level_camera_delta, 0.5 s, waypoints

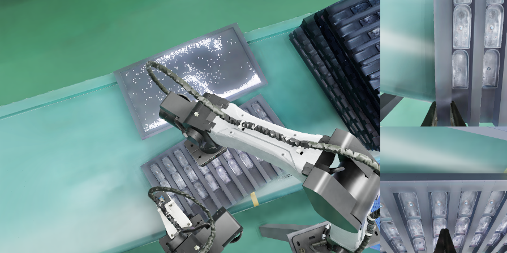R 53 816 163, 11 99 -3, 83 -7 56, 1. L -23 833 -14, -18 94 28, 84 0 54, 18. Camera 860, 0 96 26, 100 0 0

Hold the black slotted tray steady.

R478494466502504510499 L500500500500500500498
